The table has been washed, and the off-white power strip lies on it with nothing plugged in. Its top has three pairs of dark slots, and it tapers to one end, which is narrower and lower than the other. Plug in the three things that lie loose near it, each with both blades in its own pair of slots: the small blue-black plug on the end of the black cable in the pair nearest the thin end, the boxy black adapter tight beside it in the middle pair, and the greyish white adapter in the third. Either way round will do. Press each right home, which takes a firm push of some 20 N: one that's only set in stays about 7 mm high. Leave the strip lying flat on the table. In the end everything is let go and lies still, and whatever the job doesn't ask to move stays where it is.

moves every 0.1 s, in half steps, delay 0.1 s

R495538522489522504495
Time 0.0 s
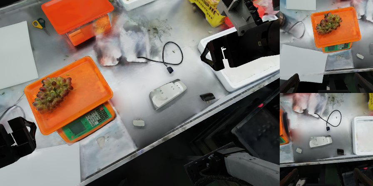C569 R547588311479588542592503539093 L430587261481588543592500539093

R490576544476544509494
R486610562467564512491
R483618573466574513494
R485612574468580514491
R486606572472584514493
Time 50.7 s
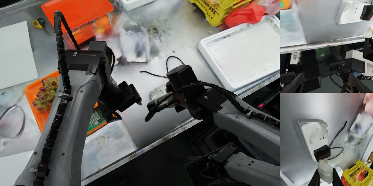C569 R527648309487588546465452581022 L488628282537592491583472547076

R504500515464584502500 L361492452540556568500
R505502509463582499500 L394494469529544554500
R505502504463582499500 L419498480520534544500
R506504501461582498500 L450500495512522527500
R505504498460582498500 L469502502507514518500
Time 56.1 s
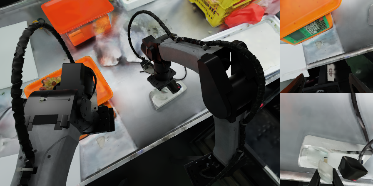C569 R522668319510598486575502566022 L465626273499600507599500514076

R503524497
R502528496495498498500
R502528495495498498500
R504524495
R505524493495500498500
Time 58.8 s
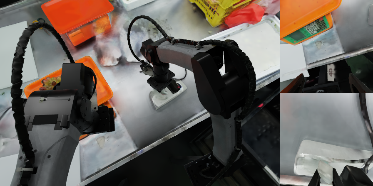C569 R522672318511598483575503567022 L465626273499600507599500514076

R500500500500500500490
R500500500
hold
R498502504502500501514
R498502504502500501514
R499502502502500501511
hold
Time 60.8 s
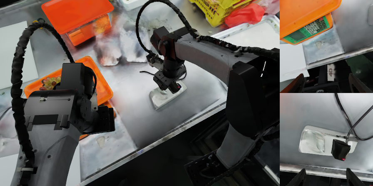C569 R528653318503600496576500565074 L465626273499600507599500514076

R520452480505494509500
R506476485499494506500
R503490488498496504500
R500492491
R498492495
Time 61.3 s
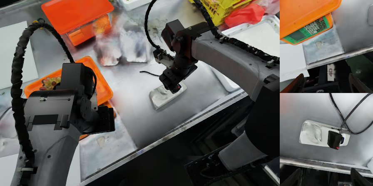C569 R532646317500600499575500566083 L465626273499600507599500514076

R497490497
R497490497
R497490497
R498492499
hold
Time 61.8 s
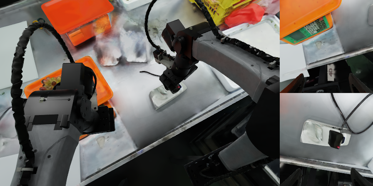C569 R531645316499600499574501567083 L465626273499600507599500514076

hold
hold
hold
hold
hold
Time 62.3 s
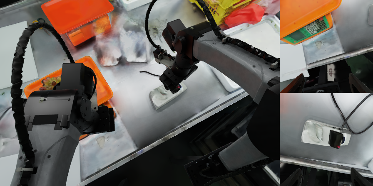C569 R531645316498600499574502567083 L465626273499600507599500514076

hold
hold
hold
hold
hold
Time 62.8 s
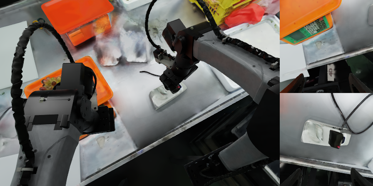C569 R531645316498600499574502567083 L465626273499600507599500514076

hold
hold
hold
hold
hold
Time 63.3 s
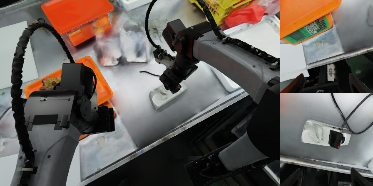C569 R531645316498600499574502567083 L465626273499600507599500514076

done
